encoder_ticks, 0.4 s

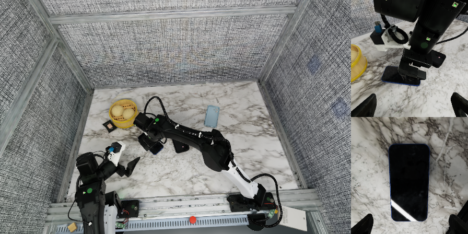R joints 56 137 123 -58 5 14, 309 140 74, 24 20 -95, 66 -75 1, 94. L joints 15 23 22 -34 50 28, 198 224 180, 71 -60 -37, -64 -77 0, 93. Camera -117 21 921, 55 -1 -83, -5 -100 -3
2686,3610,3453,1386,2102,2208,94,2223,2308,2296,1657,2613,2369,93

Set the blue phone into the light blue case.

2682,3681,3543,1374,2100,2204,94,2223,2309,2296,1657,2613,2369,94
